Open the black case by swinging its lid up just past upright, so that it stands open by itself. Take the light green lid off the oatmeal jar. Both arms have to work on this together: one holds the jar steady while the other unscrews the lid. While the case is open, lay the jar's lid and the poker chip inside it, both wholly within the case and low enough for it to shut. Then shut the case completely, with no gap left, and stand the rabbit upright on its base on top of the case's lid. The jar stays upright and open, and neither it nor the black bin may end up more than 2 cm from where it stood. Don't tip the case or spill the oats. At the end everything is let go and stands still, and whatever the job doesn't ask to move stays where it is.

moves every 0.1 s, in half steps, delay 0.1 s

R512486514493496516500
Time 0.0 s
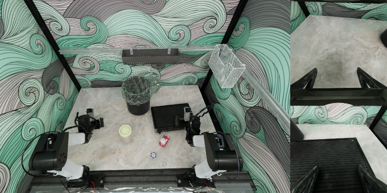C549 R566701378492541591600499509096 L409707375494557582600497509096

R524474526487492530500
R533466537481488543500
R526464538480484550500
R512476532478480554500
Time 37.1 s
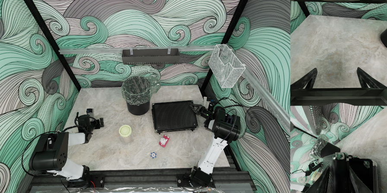C549 R580691395428502569538584538043 L409707375494557582600497509096

R527430503552508466500
R521408500562506460500
R522402494566506455500
R524394489572508452500
R523386484577510449500
R524382482582510446500
R524378482583512443500
R524374482586512441500
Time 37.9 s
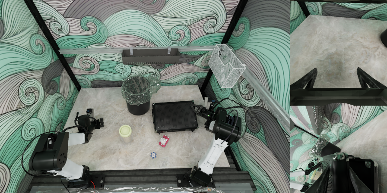C549 R581689392428501569541582541043 L409707375494557582600497509096

R522378485584512442500
R521382493581512444500
R522386499580512447500
R523390500577512449500
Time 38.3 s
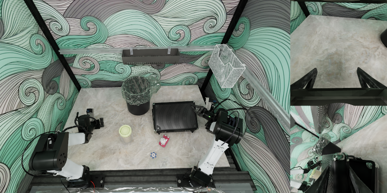C549 R581687390428500569543579544043 L409707375494557582600497509096

R524390502577512449500
R524392502575512450500
R524392502575514450500
R525392504575514450500
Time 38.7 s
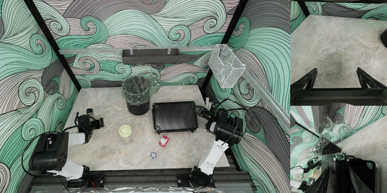C549 R581687390428500569543578545043 L409707375494557582600497509096

R521388500579512445500
R518384495584510442500
R519378489587510439500
R520374486590512437500
R521374484590514437500
R521374484590514437500
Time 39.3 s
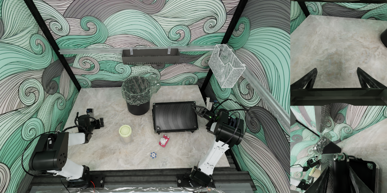C549 R581685388427499569545575548044 L409707375494557582600497509096

R522374485591516438506
R523374487593516437500
R523376487590518439500
R524382489584520442500
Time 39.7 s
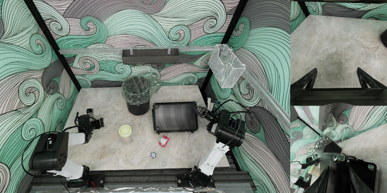C549 R581682385427498568547570553044 L409707375494557582600497509096

R525390488579522445500
R528394489576522447500
R528398493574522448500
R527400498572520449500
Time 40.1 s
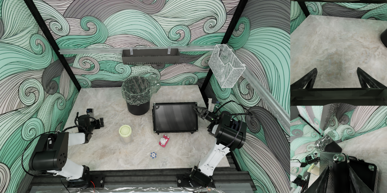C549 R581681383427498568550567556045 L409707375494557582600497509096

R526402501571520450500
R527402503572520452500
R528404505572520452500
R528404505570520453500
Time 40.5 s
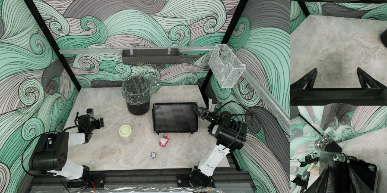C549 R581680382427498568550566556045 L409707375494557582600497509096

R528404505570520453500
R528404505570520453500
R528404505570520453500
R530416520563520457500
R531426533557520463500
R529434543552520466500
R533436546550520467500
R532436551551520468500
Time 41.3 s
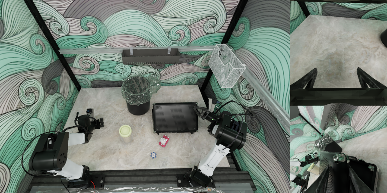C549 R581680382426498568550566557045 L409707375494557582600497509096

R530436557551520468500
R531436554551522468500
R531436554550522471500
R534436555550524471500
